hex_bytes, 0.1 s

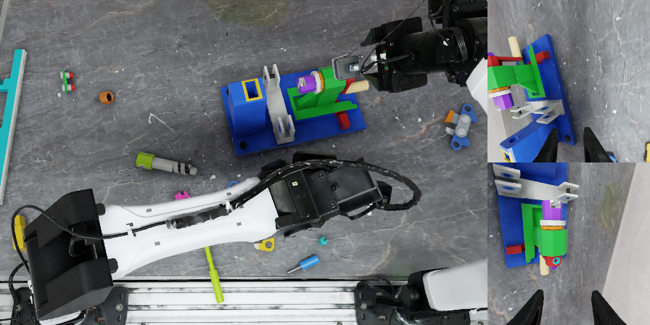R 219 611 389, -34 83 43, -20 -52 83, 48. L 131 686 216, 24 81 53, -5 56 -83, 27. Camera 815, 1 95 32, 100 -1 0

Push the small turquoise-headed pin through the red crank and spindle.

8008008008008008007D282D8827D775B804777B6C
